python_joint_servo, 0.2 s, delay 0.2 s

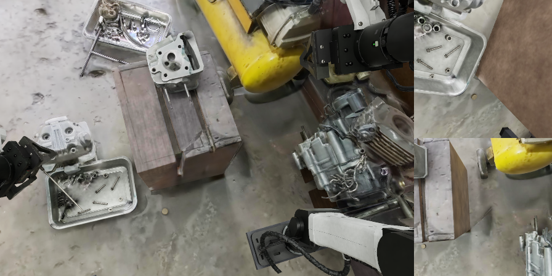R joints -13 77 97 -83 -7 -11, 279 -313 627, 46 1 -89, -1 -100 -2, 94. L joints 13 99 45 -28 31 -17, 295 249 327, 23 -48 -85, 40 -75 53, 74. Camera 50 20 1025, 31 -21 -93, -26 -96 13
right.servo_j([-0.227, 1.348, 1.694, -1.445, -0.117, -0.184])
right.gripper.move(0.094)
left.servo_j([0.230, 1.730, 0.783, -0.490, 0.548, -0.292])
left.gripper.move(0.074)

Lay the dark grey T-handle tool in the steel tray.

left.servo_j([0.159, 1.886, 0.716, -0.242, 0.366, -0.651])
left.gripper.move(0.034)
